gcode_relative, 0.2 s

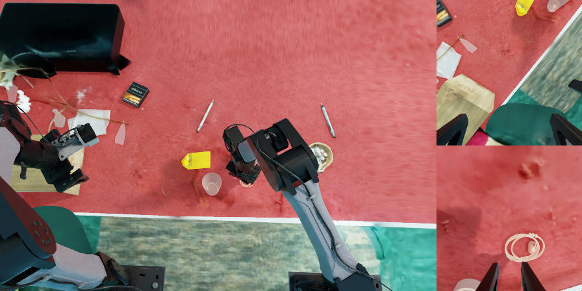R 339 -51 40, -1 -1 -100, -50 -87 2, 27. L 271 384 348, 16 -22 -96, -80 -60 1, 91. Camera 50 21 1105, 35 1 -94, 4 -100 0

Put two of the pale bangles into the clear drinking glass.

T1 G91 G1 X1.7 Y-0.9 Z-4.6 A0.0 B0.0 C0.0 S27.1
T2 G91 G1 X0.0 Y0.0 Z0.0 A0.0 B0.0 C0.0 S92.0
